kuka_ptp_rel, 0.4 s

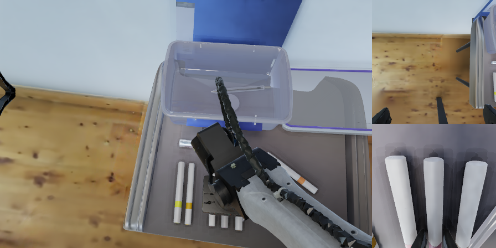R joints 35 93 47 -43 -1 34, 204 -87 16, 1 1 -100, 1 -100 -1, 20. L joints 13 77 98 -84 7 12, 274 273 316, 46 -2 -89, -1 -100 2, 93. Camera 102 -16 704, 36 3 -93, 8 -100 0

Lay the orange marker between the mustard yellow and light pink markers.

R: PTP_REL {A1 -11.42, A2 -16.88, A3 -4.80, A4 -0.40, A5 -0.36, A6 -29.20}
R: GRIP(24.8)
